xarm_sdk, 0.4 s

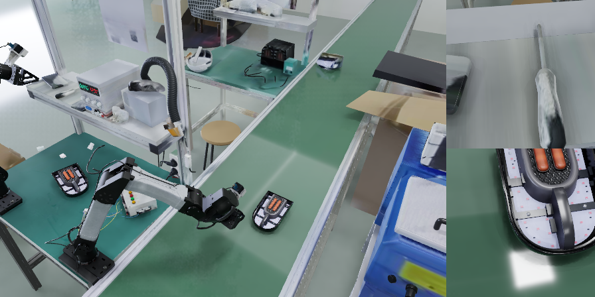R 381 -660 119, 76 -17 -63, -20 -98 2, 45. L 287 253 454, 85 -10 -52, -12 -99 0, 47. Camera -316 -1040 1018, 67 43 -60, 54 -84 1
right.set_servo_cartesian([380.9, -660.1, 118.7, 178.2, -51.3, -10.4])
right.set_gripper_position(401)
left.set_servo_cartesian([287.4, 253.0, 454.3, -179.9, -58.7, -6.8])
left.set_gripper_position(419)

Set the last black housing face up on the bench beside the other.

right.set_servo_cartesian([395.9, -696.7, 101.6, 180.7, -51.3, -10.3])
right.set_gripper_position(403)
left.set_gripper_position(429)
